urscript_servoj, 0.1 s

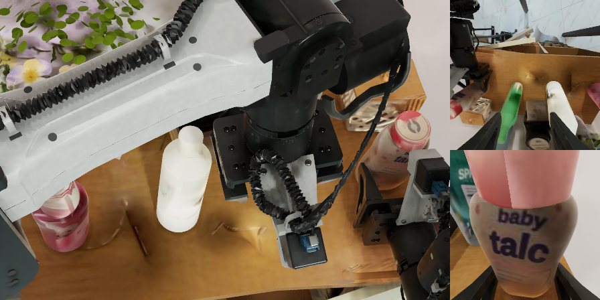R joints 20 137 44 87 -4 0, 465 -123 41, 91 41 -10, 41 -91 -1, 64. L joints -43 124 129 -90 3 108, 307 13 194, 4 -10 -99, -48 87 -10, 60. Camera -9 13 759, 51 9 -85, 29 -95 8
servoj([0.3561, 2.3917, 0.7655, 1.5250, -0.0665, -0.0021]) # right
rq_move(81) # right
servoj([-0.7487, 2.1564, 2.2556, -1.5757, 0.0461, 1.8836]) # left
rq_move(92) # left

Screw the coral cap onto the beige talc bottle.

servoj([0.3503, 2.3949, 0.7644, 1.5285, -0.0495, 0.0044]) # right
rq_move(126) # right
servoj([-0.7484, 2.1659, 2.2597, -1.5821, 0.0469, 1.8838]) # left
rq_move(93) # left
